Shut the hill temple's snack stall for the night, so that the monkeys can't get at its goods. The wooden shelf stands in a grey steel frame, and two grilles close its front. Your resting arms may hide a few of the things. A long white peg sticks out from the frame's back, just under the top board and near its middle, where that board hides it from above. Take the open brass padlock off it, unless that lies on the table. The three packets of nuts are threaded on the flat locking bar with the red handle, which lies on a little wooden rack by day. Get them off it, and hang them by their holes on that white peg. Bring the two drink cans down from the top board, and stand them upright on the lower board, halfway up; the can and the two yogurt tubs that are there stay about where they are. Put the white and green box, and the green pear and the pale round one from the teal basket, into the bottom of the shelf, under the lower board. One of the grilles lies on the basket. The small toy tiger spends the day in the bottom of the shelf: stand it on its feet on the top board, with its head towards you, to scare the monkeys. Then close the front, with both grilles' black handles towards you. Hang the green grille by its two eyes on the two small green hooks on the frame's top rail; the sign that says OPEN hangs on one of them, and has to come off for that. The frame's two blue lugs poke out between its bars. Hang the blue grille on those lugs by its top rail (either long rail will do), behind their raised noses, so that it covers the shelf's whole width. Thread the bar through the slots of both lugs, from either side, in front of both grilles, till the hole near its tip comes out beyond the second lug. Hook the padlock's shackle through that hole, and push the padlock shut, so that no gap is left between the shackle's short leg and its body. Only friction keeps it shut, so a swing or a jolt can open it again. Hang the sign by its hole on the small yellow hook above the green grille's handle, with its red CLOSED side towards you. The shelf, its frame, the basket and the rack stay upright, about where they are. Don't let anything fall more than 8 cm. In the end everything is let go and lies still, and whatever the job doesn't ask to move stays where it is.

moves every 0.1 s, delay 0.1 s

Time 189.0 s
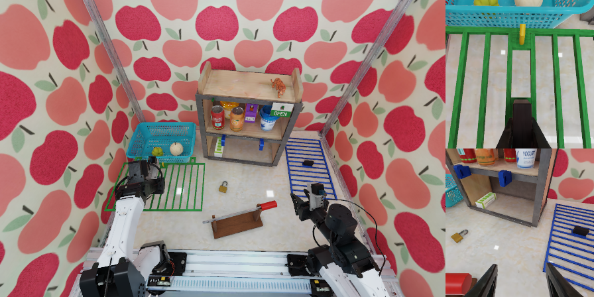C551 R574668328473532591596500529054 L433687344499582557600501500017

R502499503 L501530505506499500490
R502499503 L500523507506500500490
R502499503 L500523506505500500490
R501499503 L500523505505500501490
R502499503 L500522503505500500490
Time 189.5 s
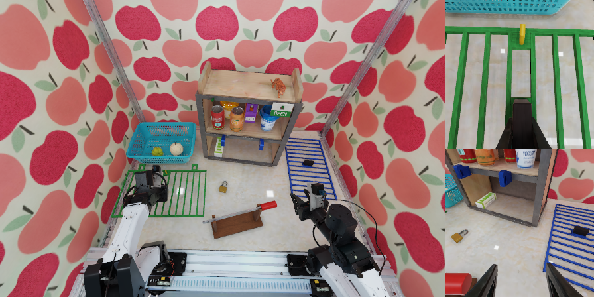C551 R574668328473532591596500529054 L433699343499582557600501500017

R502499503 L501520502504500500490
R502499503 L500515504505500500490
R501499503 L500512505505500500490
R502499503 L500509504505500500490
R502499503 L500507503504500500490
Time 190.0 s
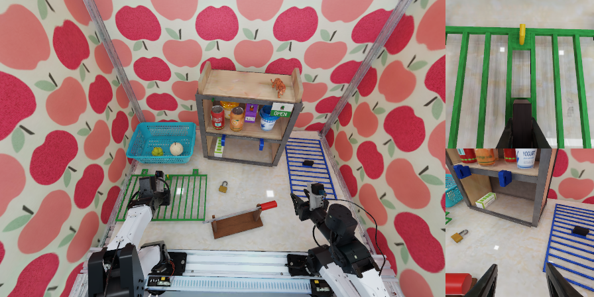C551 R574668328473532591596500529054 L433709342499583556600501500017

R502499503 L501505503504500500490
R502499503 L501506502
R502499504 L501508500502500500490
R502499503 L501508499
R502499503 L501506500501500500490
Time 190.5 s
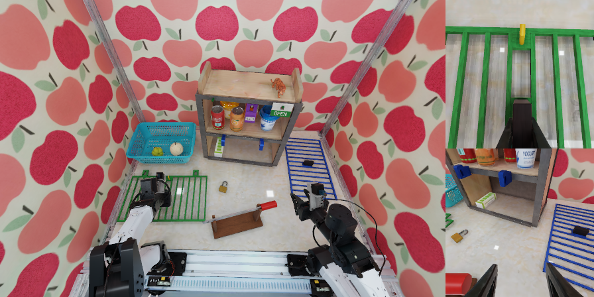C551 R574668328473532591596500529054 L433712342499583556600501500017

R502499503 L501503500
R502499503
R502499503
R502499503
R501499503
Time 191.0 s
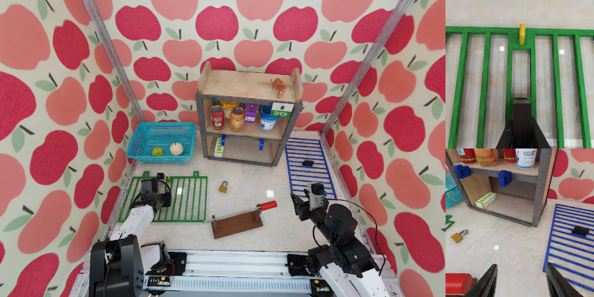C551 R574668328473532591596500529054 L433713342499583556600501500017

R502499503
R502499503
R502499503 L500498500
R502499503 L500498501
R502499503
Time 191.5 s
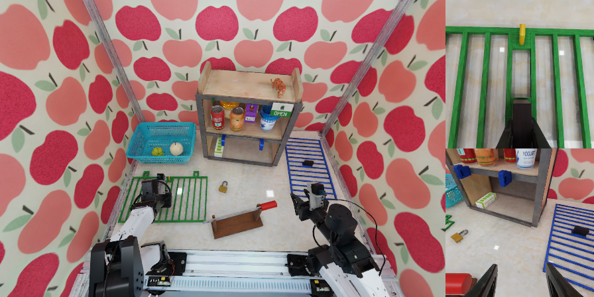C551 R574668328473532591596500529054 L434713342499582557600501500017

R502499503
R501499503
R502499503
R502499503
R502499503
R502499503
R502499503
R502499503
R502499503
R502499503
R502499503
R501499503
R502499503
R502499503
R502499503
R501499503 L500504499
R502499503 L501509498499500500490
R502499503 L501509496
R502499503 L500508497497500499490
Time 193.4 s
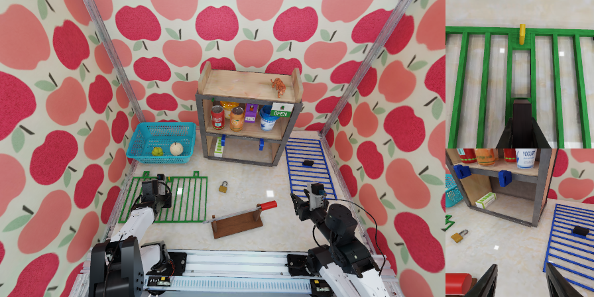C551 R574668328473532591596500529054 L434714342499582558600501500017

R502499503 L500506497497500500525
R502499503 L499506497497500500525
R502499503 L499505497497500500520
R502499503 L500506496497500500500
R502499503 L500506496497500500500
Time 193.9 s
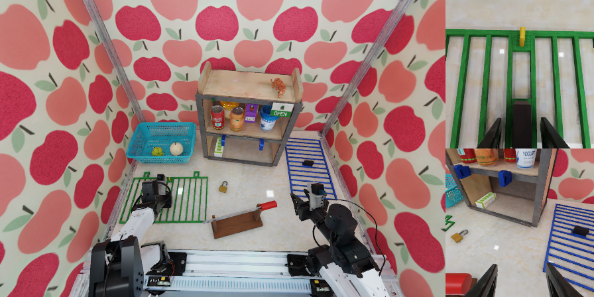C551 R574668328473532591596500529054 L434714342499581558600501500041

R502499503 L499506496496500500500
R502499503 L499495490495500499500
R502499503 L499484485493500499500
R501499503 L500471487495501499500
R502499503 L500463492497502499500
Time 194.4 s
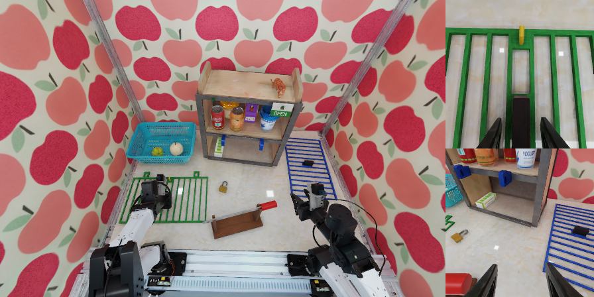C551 R574668328473532591596500529054 L434711341499581558600501500041

R502499503 L499472495495502499540
R502499503 L498483496491502498540
R502499503 L495489504489502498524
R502499503 L492491512489502498505
R502499503 L489492522488501498500
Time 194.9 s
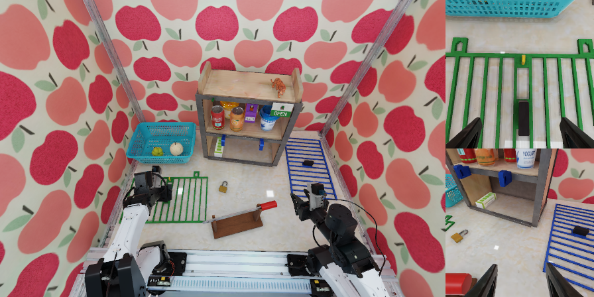C551 R574668328473532591596500529054 L432698344499581558600501500084

R501499503 L487492528487501498500
R502499503 L489496521489501499500
R502499503 L488496521489501499500
R502499503 L488496520489501499500
R502499503 L484494528488501498500
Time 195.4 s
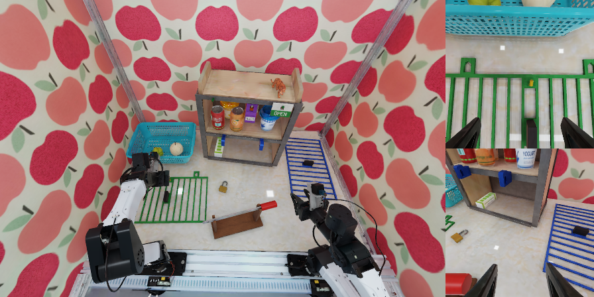C551 R574668328473532591596500529054 L428693357500586551600500500085

R502499503 L483494530489501499500
R502499503 L483494528488501499500
R501499503 L486496524488501499500
R502499503 L484498523488500499500
R502499503 L483501523487500499500
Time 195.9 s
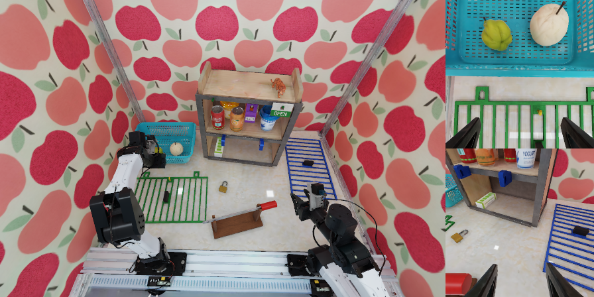C551 R574668328473532591596500529054 L422686374500588547600501500085

R502499503 L484505516487500499500
R501499503 L484508517487500499500
R502499503 L483510517486500499500
R502499503 L486511512488500499500
R502499503 L487518511487501499500
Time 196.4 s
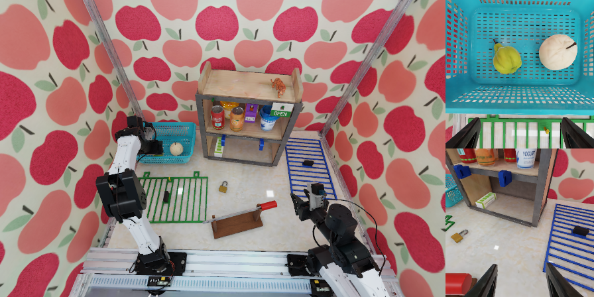C551 R574668328473532591596500529054 L416682389499590543600501500085

R502499503 L488523509486501499500
R502499503 L490521508488501499500
R502499503 L490525506488501499500
R502499503 L492526501487501499500
R501500503 L492522501489501499500
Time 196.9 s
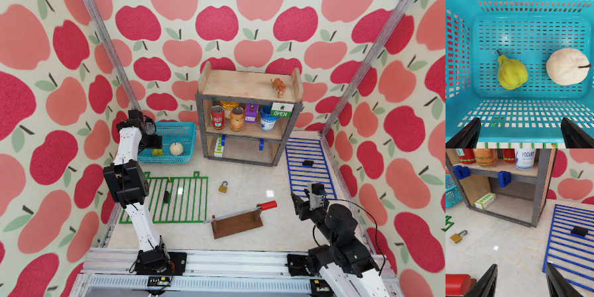C551 R575667328474532591596499528054 L413685398499593537600501499085

R501500502 L493524500489501499500
L494524497489500498500
L493522498490500498500
L494523496491500498500
L494523495491500499500
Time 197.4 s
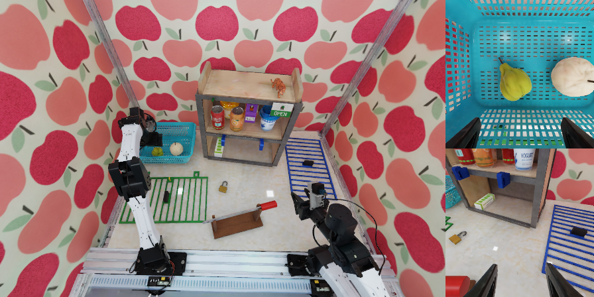C551 R575667328474532591596499528054 L411688402499594535600501499085

L494523495492500499500
L494522497492500499500
L494522497493500499500
L494520496493500499500
L495519493493500499500
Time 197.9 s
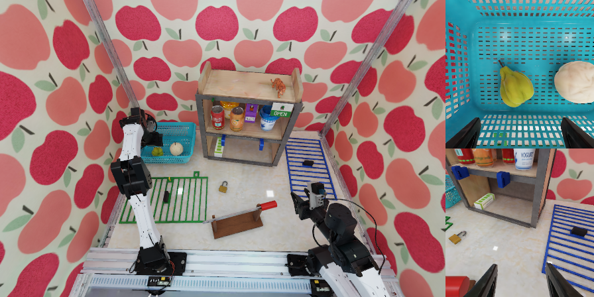C551 R575667329474532591596499528054 L411691404499594533600501499085

L495517493493500499500
L496516492493500499500
L496517492493500499500
L496517491493500499500
L496517491493500499500
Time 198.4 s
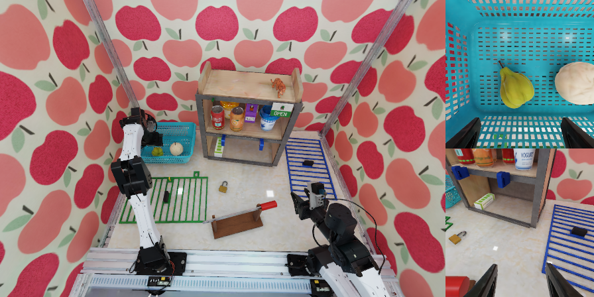C551 R575667329474532591596499528054 L411691404499594534600501499085

L496517491493500499500
L496517491493500499500
L496517491493500499500
L496516492493500499500
L497513494494500499500
L499505496497500499500
L500499498
L500496499
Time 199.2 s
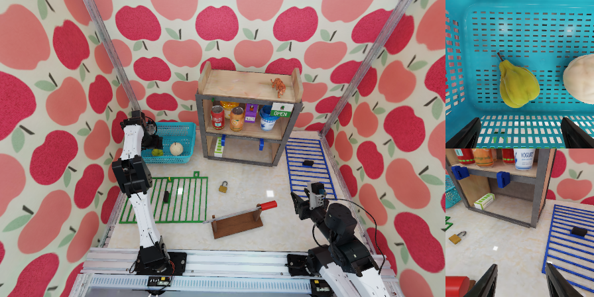C551 R575667329474532591596499528054 L410696402500596527600500499085

L500496499
L501496499
L501496500
L501496500
L501496500
L500496500
L501496500
L501497500
L501497500
L501497500
L500497500
L502511507501501500500
L504521512502501500500
L505528515503501500500
L504534513
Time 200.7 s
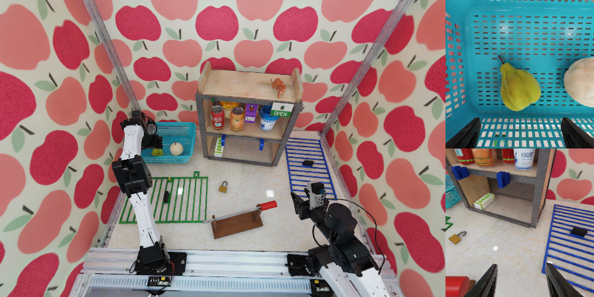C551 R575667329474532591596499528054 L409698404499596529600501499085

L502532512
L502526512
L502519510
L503517506
L504516503499500500500
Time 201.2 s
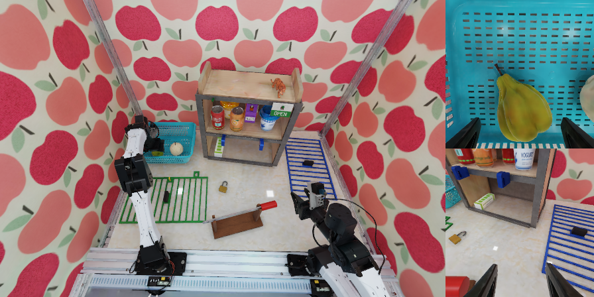C551 R575667329474532591596499528054 L408706407499595530600501499085

L504517502
L505517501
L505517501498501499500
L505517501
L505514501
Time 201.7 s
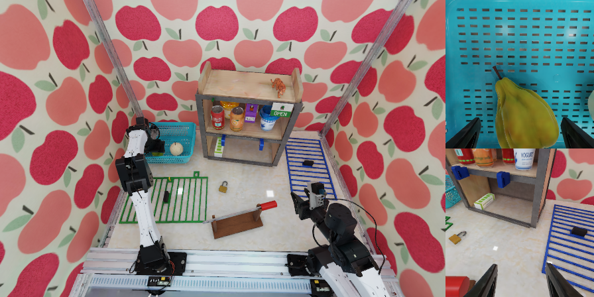C551 R575667329474532591596499528054 L408710407499596529600501499085

L505510501
L505507501
L505506501
L505506501
L505507500
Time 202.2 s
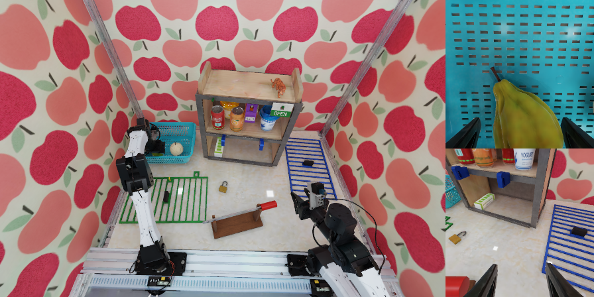C551 R575667329474532591596499528054 L408711407499596529600501499085

L505506500
L505506500
L506506500
L505507500
L505507500
L505506500
L505506500
L505506500
L505507500
L505507500
L506507500
L505506500
L505507500
L505507500
L506507500
L506507500
L506507500
L505507500
L505507500
L505506500
L505507499
L505507499
L505507499
L505506499
L505505500
L505506499
L505505500
L505505500
L505505499
L505505499
L505505500
L505505500
L505505499
L505505500
L505505500
L505505499
L505505500
L505505499
L505505500
L505505500
L505505500
L505505499
L505505500
L505505499
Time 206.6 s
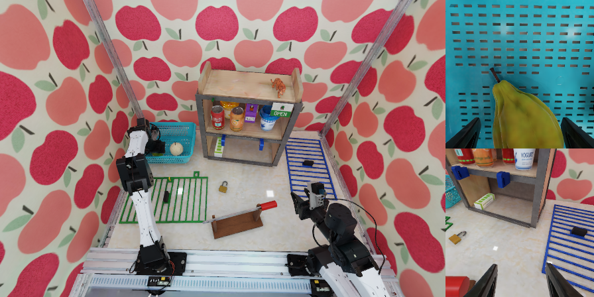C551 R575667329474532591596499528054 L408711407499596529600501499085

L504505499
L504505499
L503505499
L503504499
L503504499
L503504499
L503504499
L504504499
L503504499
L503503500
L502502501
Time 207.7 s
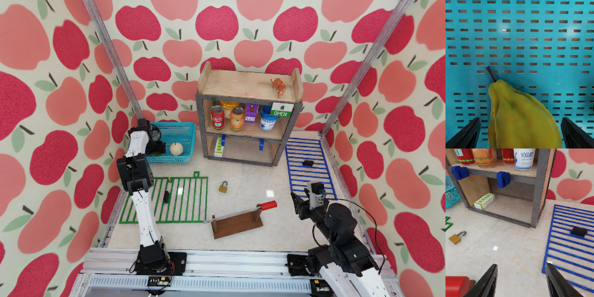C551 R575667329474532591596499528054 L409712407500596528600501499085

L502501501
L502501501
L502501501
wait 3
L501500501500500500463
L501500501500500500463
L498479493500499500481
L495458485499499499485
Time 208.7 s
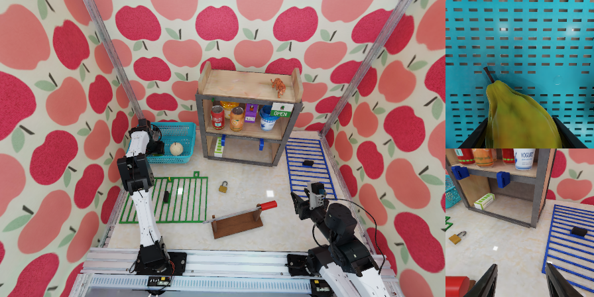C551 R575667329474532591596499528054 L409713407500596527600501498063

L495444484501499500486
L495432486504500501486
L492432493508499502490
L489433499511498504490
L492447508514497505490
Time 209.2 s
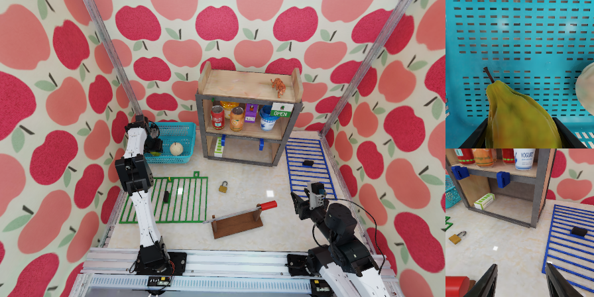C551 R575667329474532591596499528054 L409703404500597526600500499063

L497461514515496506490
L497471518517494507490
L495476520519492508490
L500473519520491508490
L504467518522490509490
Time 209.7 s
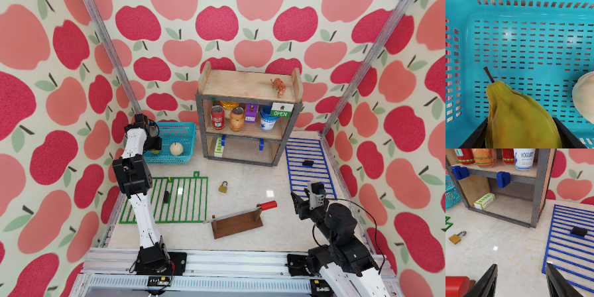C551 R575667329474532591596499528054 L410703406495593535600504504063

L509458515522490508490
L513453512522490508490
L517450507520490507490
L519451502518490506490
L522452495514490504490
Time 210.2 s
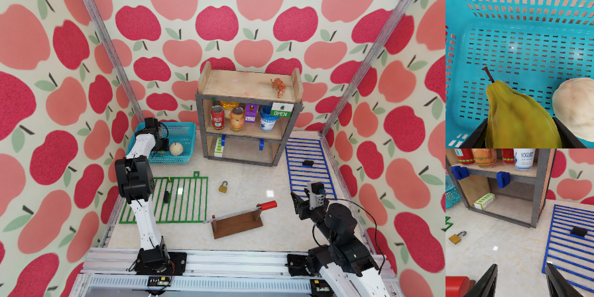C551 R575667329474532591596499528054 L418700407487588546599509511063

L524453489511491503490
L521456487508492502490
L522456485507493502490
L524457482506493502490
L527459477505494501490
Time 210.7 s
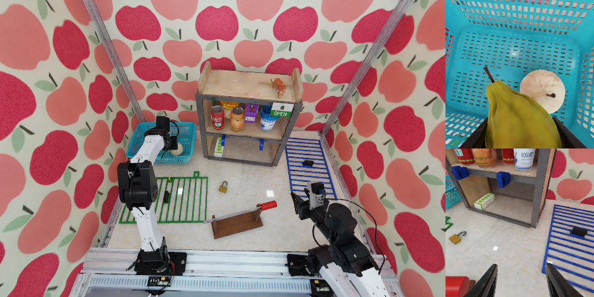C551 R575667329474532591596499528054 L432691403483585550598510516063

L517465481505494501490
L516465481505494501490
L518466481506494501490
L524465477505495500490
L531465476507497499490
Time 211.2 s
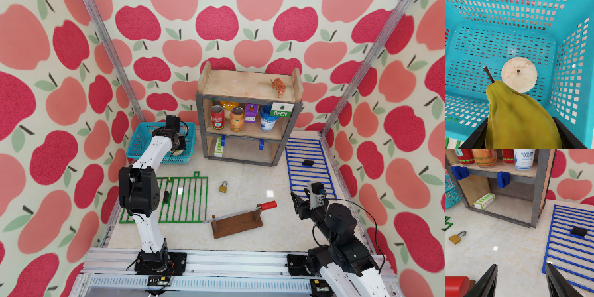C551 R575667329474532591596499528054 L444685396483585550598509518063

L533466477508497499490
L529471477508497499490
L529475483511496497490
L530478488514497496490
L522478494514496496490
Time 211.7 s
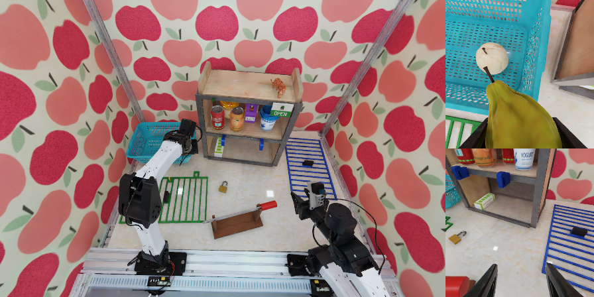C551 R575667329474532591596499528054 L461682388488583554599505514063

L524481500517497495490
L526484503520497494490
L521485502519497494490
L524488503520498493490
L524489506522499492490
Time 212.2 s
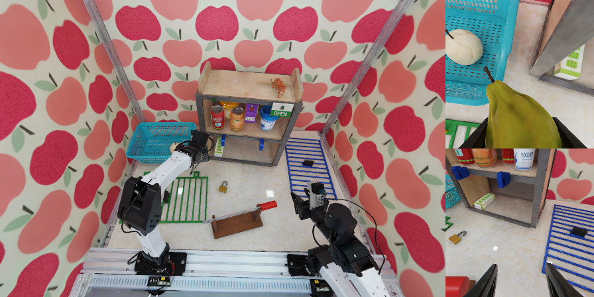C551 R575667329474532591596499528054 L473687385493579561599500512063

L522490505521499493490
L524494506521500493490
L523496509523500493490
L518495509521499494490
L520495509523501495490
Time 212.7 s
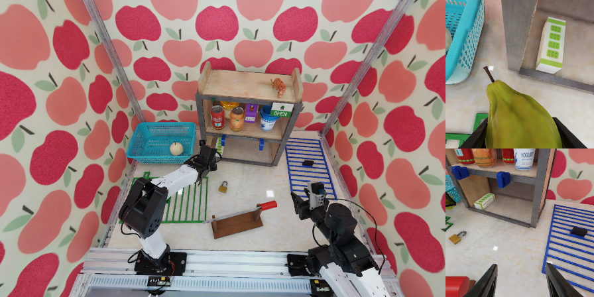C551 R575667329474532591596499528054 L483697381500571570600494506063

L523495510525502495490
L526500507525503497490
L527500506524504499490
L529491510525504501490
L531483512526504502490
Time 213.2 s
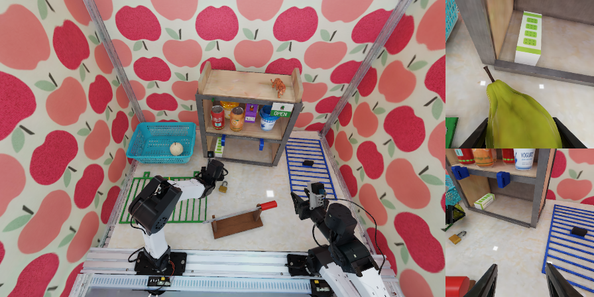C551 R575667329474532591596499528054 L493707379508558581600492496063

L532474516524503502490
L529470517522502501490
L524467518519500501490
L521464520517499499490
L513467516514498498490
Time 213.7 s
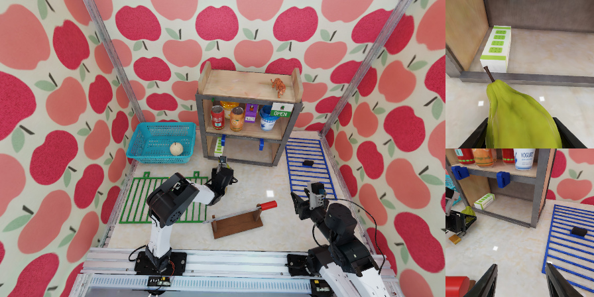C551 R575667329474532591596499528054 L506708380513543589599498486062

L510475512511498499490
L507482509509498499490
L509486508508498499490
L509485507507499499490
L509483508507499499490
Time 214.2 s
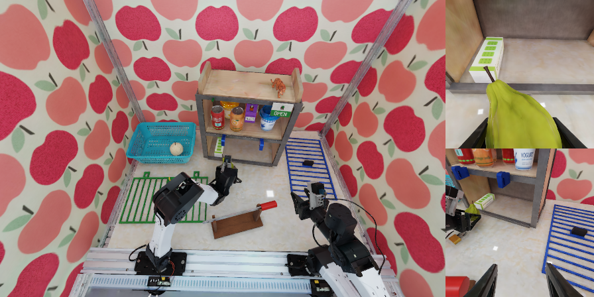C551 R575667329474532591596499528054 L511707381514538591599501484062

L509482508507498498490
L509483508507498498490
L507484507507498498490
L504483507506498498490
L501482508506497498490
